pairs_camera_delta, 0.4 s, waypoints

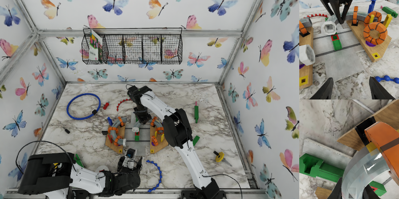R -40 126 961, -1 63 78, 45 70 -56, 30. L -73 292 826, 31 -38 87, 94 28 -22, 60. Camera 883, 0 -63 -78

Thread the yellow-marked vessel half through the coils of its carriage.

R: position x=+10 y=-3 z=+2 rotation rx=-0.1 ry=+5.3 rz=+6.7 grip=-3 | L: position x=+0 y=+0 z=+0 rotation rx=+0.1 ry=+0.1 rz=-0.1 grip=+1
